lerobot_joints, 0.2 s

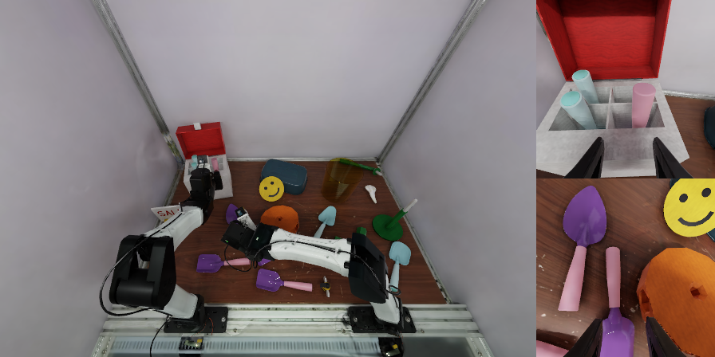R joints 69 122 102 -48 34 33, 261 119 108, 62 7 -79, 40 -88 24, 37. L joints -3 91 54 18 -13 -4, 485 310 198, 93 16 -33, 17 -99 0, 49. Camera -49 63 800, 64 1 -77, 0 -100 -1
{"right_j1.pos": 69.2, "right_j2.pos": 122.2, "right_j3.pos": 101.7, "right_j4.pos": -47.8, "right_j5.pos": 33.9, "right_j6.pos": 33.0, "right_grip.pos": 40, "left_j1.pos": -3.4, "left_j2.pos": 91.4, "left_j3.pos": 54.0, "left_j4.pos": 18.4, "left_j5.pos": -13.0, "left_j6.pos": -3.6, "left_grip.pos": 52}

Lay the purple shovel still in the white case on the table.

{"right_j1.pos": 69.2, "right_j2.pos": 122.2, "right_j3.pos": 101.7, "right_j4.pos": -47.8, "right_j5.pos": 33.9, "right_j6.pos": 33.0, "right_grip.pos": 40, "left_j1.pos": -5.9, "left_j2.pos": 90.3, "left_j3.pos": 53.4, "left_j4.pos": 21.1, "left_j5.pos": -17.3, "left_j6.pos": -4.2, "left_grip.pos": 52}
